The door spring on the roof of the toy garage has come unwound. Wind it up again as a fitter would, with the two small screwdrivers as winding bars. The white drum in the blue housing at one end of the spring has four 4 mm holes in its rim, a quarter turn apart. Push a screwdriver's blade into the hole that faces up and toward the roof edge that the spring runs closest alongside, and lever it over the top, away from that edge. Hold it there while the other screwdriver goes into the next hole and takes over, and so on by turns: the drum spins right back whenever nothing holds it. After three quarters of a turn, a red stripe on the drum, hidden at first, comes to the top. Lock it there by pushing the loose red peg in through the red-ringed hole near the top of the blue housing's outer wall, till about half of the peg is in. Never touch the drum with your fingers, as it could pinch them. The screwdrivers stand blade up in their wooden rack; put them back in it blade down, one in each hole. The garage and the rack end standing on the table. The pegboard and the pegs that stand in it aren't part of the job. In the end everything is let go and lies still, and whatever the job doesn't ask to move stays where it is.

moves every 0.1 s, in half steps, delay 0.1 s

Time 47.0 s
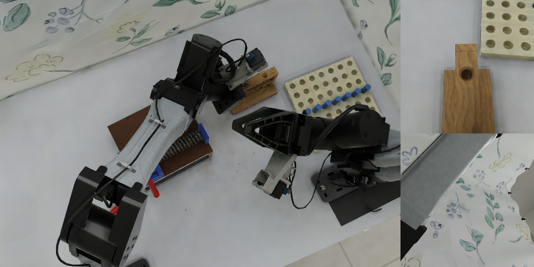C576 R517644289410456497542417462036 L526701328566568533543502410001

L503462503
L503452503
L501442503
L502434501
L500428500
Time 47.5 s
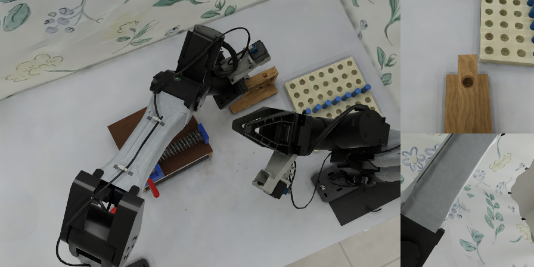C576 R517644289410456497542417462036 L527695328565570531543500410001

L500420500505500498500
L500420500508500497500
L501420498508500497500
L500428496508500497500
L500430496508500497500
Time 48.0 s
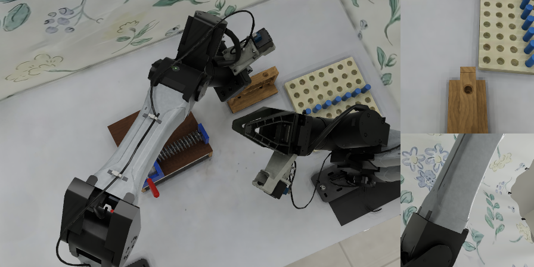C576 R517644289410456497542417462036 L527685329565570531543500410001

L498436495506500496500
L498434495508500497500
L497434492504500495500
L493432491503500493500
L482414486493494480500
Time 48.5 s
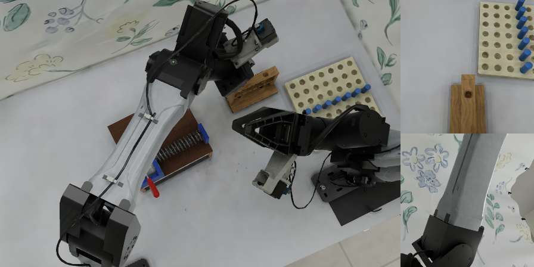C576 R517644289410456497542417462036 L527677329565569531543500410001

L471400475482490465500
L448366463469486448500
L429334451463484437500
L426314439461484432500
L428308429460486429500
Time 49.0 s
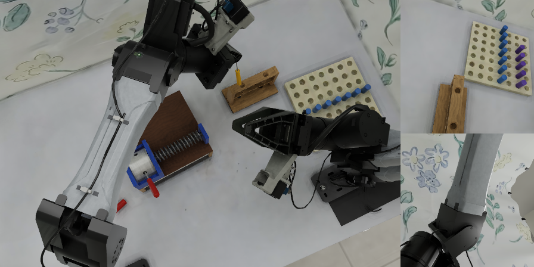C576 R517644289410456497542417462036 L516661326577557528551471419001

L434322414455492431500
L438338405450496432500
L453370400451502441500
L465398392452506450500
R491492505 L480438401459510463500
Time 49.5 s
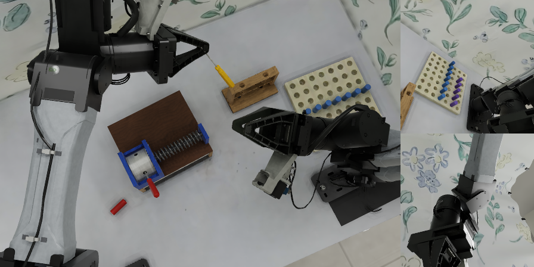C576 R517644289410456497542417462036 L503633314592533523539433437001

R485486511 L489464417468510474500
R475474518 L495480444479508483500
R474454522 L495488461489506491500
R475444520501498507500 L495488470494504493500
R478448517501498507500 L493486475500502496500
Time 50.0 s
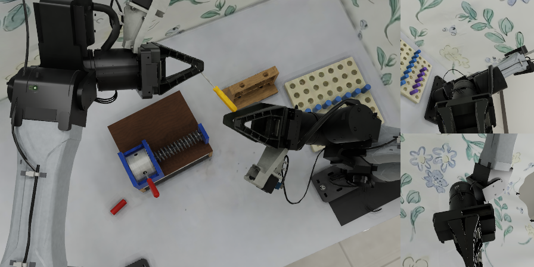C576 R512644293409458498539416463036 L502630307595527516531421447001

R487460510502498505500 L494486478
R494470504502498505500 L494486478
R497474501502498505500 L495488481
R497474501 L497492486
R498474504502500505500 L500500494
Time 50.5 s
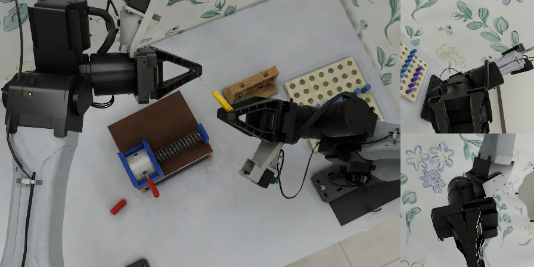C576 R511642293409458497540416464036 L502628305596525515530421446001

R500472504502500505500 L500504500
R499480502
R500490500
R500494500
hold
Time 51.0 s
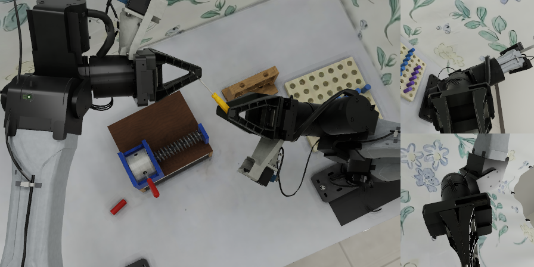C576 R511639294410456496542417463036 L502628304596525515529421446001

hold
hold
hold
R505500504
R510500506
R509500504
